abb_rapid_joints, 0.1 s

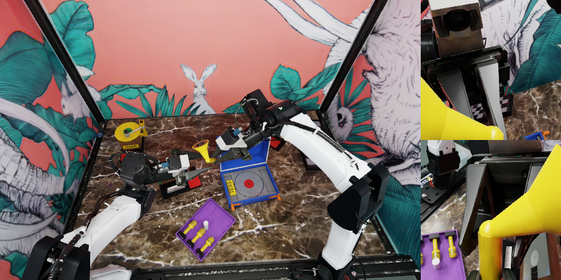R joints 31 106 109 -69 -61 -81, 268 24 304, -28 85 -45, 87 42 27, 14. L joints -20 74 37 51 63 14, 254 50 312, 11 -99 11, -89 -15 -44, 35. Camera -86 54 827, 63 -3 -78, -6 -100 -1
T_ROB_R: MoveAbsJ [31.2,106.0,108.8,-68.7,-60.6,-81.0], vmax, fine, tool0;
T_ROB_R: g_MoveTo 14.4;
T_ROB_L: MoveAbsJ [-19.6,74.1,37.1,50.8,62.5,13.9], vmax, fine, tool0;
T_ROB_L: g_MoveTo 34.7;

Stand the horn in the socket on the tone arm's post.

T_ROB_R: MoveAbsJ [31.2,106.0,108.8,-68.7,-60.5,-81.0], vmax, fine, tool0;
T_ROB_R: g_MoveTo 0.0;
T_ROB_L: MoveAbsJ [-19.7,74.4,37.7,50.9,62.5,14.0], vmax, fine, tool0;
T_ROB_L: g_MoveTo 35.1;
